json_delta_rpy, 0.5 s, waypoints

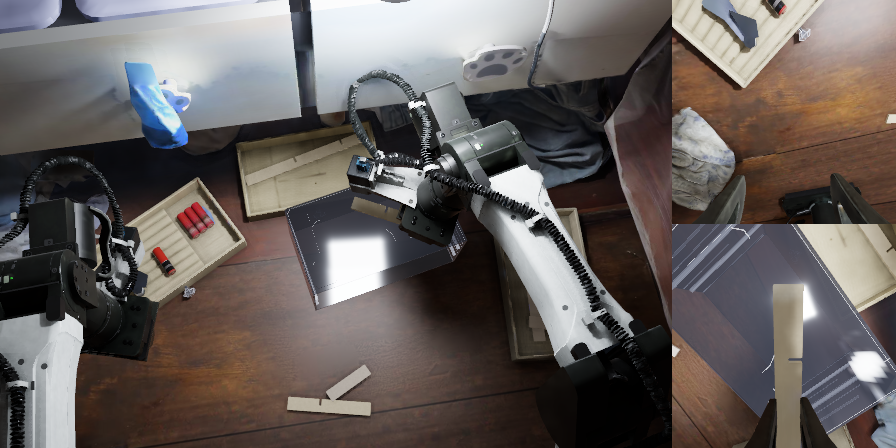R 415 -117 150, 10 23 -97, 89 -45 -2, 17. L 306 266 180, -1 0 -100, -26 -97 0, 60. Camera 143 26 967, 32 -5 -95, -14 -99 0

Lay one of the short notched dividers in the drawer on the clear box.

{"right": {"position": {"x": -5.8, "y": -0.5, "z": 17.1}, "rotation": {"roll": -0.2, "pitch": -0.6, "yaw": 0.5}, "grip": 0.12}, "left": {"position": {"x": 0.0, "y": -0.2, "z": -0.1}, "rotation": {"roll": -0.1, "pitch": 0.0, "yaw": -0.1}, "grip": 0.64}}
